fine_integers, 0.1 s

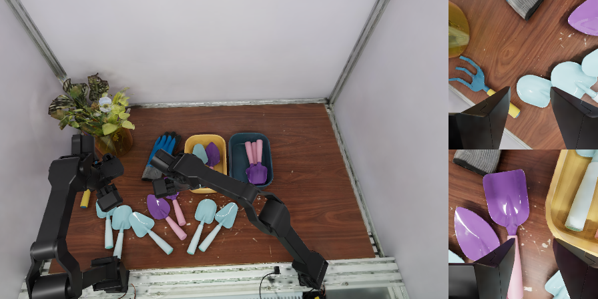R 284 108 102, 24 17 -96, 28 -95 -10, 36. L 268 338 175, 30 4 -95, -80 -53 -27, 37. Camera -111 -21 967, 53 -3 -84, -3 -100 1
28398,10794,10196,-29454,-4070,-3957,3581,26753,33780,17510,-25820,14117,-3635,3716

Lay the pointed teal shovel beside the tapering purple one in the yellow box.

22110,14531,9911,-28513,-7875,-4226,4056,26760,33789,17536,-25821,14111,-3647,3736
